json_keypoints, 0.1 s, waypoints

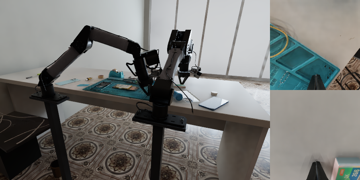R 490 -357 12, 1 1 -100, -97 -25 -1, 1. L 188 -204 26, 10 -27 -96, -82 -57 8, 2. Camera -526 -410 316, 87 34 -34, 37 -93 0
{"right": {"points": [488.8, -357.4, 131.6, 500.7, -354.1, 11.8, 479.8, -359.4, 11.5]}, "left": {"points": [176.2, -171.4, 140.8, 178.9, -210.7, 26.9, 196.9, -198.0, 25.1]}}

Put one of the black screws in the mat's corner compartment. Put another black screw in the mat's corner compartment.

{"right": {"points": [495.0, -357.4, 169.9, 506.0, -354.2, 50.0, 486.6, -359.1, 49.8]}, "left": {"points": [170.0, -171.4, 132.4, 172.5, -208.1, 17.8, 189.0, -196.8, 16.3]}}
